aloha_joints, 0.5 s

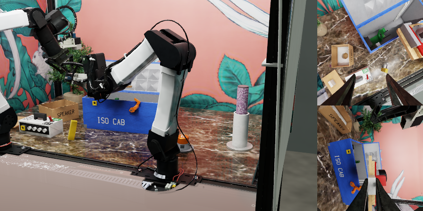R joints 77 77 41 27 53 -69, 216 22 223, 91 39 -14, 20 -12 97, 15. L joints -27 68 77 -68 2 2, 254 192 243, 44 -23 -87, -44 -90 1, 67. Camera -973 -642 518, 90 34 -27, 35 -94 0
[-0.464, 1.193, 1.346, -1.195, 0.035, 0.038, 0.72, 1.342, 1.338, 0.720, 0.473, 0.923, -1.208, 0.16]

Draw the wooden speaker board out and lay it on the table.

[-0.816, 1.570, 1.846, -1.390, -0.040, -0.105, 0.74, 1.287, 1.527, 0.492, 1.100, 0.713, -1.586, 0.00]
